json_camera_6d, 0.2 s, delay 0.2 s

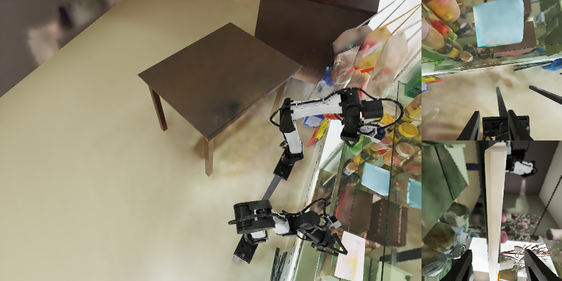R 503 437 953, 80 56 -24, 9 -50 -86, 59. L 617 9 1063, 39 67 63, -54 72 -44, 32. Camera 1315, 0 -53 -85
{"right": {"position": [0.503, 0.437, 0.953], "rotation": [0.599, -0.666, 0.445, 0.089, -0.497, -0.863], "gripper": 0.059}, "left": {"position": [0.617, 0.009, 1.063], "rotation": [0.750, 0.173, -0.639, -0.538, 0.721, -0.436], "gripper": 0.032}}

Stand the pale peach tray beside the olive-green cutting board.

{"right": {"position": [0.507, 0.435, 0.951], "rotation": [0.586, -0.665, 0.463, 0.090, -0.514, -0.853], "gripper": 0.059}, "left": {"position": [0.617, 0.009, 1.062], "rotation": [0.750, 0.173, -0.639, -0.538, 0.721, -0.436], "gripper": 0.032}}
